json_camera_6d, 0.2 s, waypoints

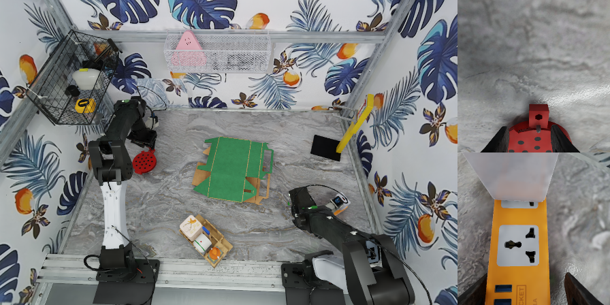R 341 245 894, 58 19 79, 48 70 -52, 73. L -358 -27 1068, 1 55 83, 96 23 -16, 43. Camera 903, -1 -56 -83
{"right": {"position": [0.341, 0.245, 0.894], "rotation": [0.657, -0.684, -0.315, 0.481, 0.703, -0.523], "gripper": 0.073}, "left": {"position": [-0.358, -0.027, 1.068], "rotation": [0.281, -0.801, 0.529, 0.960, 0.232, -0.159], "gripper": 0.043}}

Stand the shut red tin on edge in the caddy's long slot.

{"right": {"position": [0.327, 0.230, 0.863], "rotation": [0.657, -0.679, -0.328, 0.476, 0.711, -0.518], "gripper": 0.074}, "left": {"position": [-0.351, -0.016, 1.081], "rotation": [0.305, -0.785, 0.539, 0.952, 0.246, -0.180], "gripper": 0.043}}
